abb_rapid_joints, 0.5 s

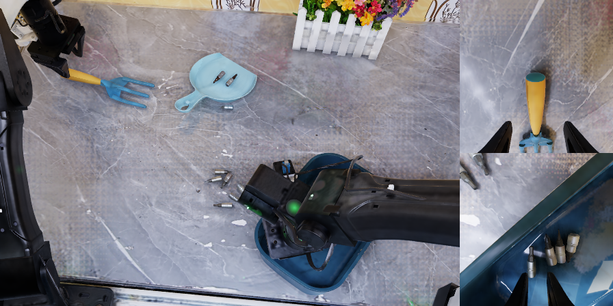R joints 64 88 44 -37 10 46, 146 -79 36, 24 5 -97, 29 -96 2, 20. L joints 12 141 126 -70 3 -64, 492 403 59, 11 -3 -99, 97 -23 11, 55. Camera -118 -4 726, 52 5 -85, 9 -100 -1
T_ROB_R: MoveAbsJ [64.1,88.0,44.0,-37.3,10.1,46.3], vmax, fine, tool0;
T_ROB_R: g_MoveTo 19.8;
T_ROB_L: MoveAbsJ [11.9,141.0,126.4,-69.5,3.3,-64.2], vmax, fine, tool0;
T_ROB_L: g_MoveTo 55.3;

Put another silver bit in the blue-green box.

T_ROB_R: MoveAbsJ [59.2,89.7,63.2,-52.1,7.2,32.6], vmax, fine, tool0;
T_ROB_R: g_MoveTo 19.9;
T_ROB_L: g_MoveTo 56.3;
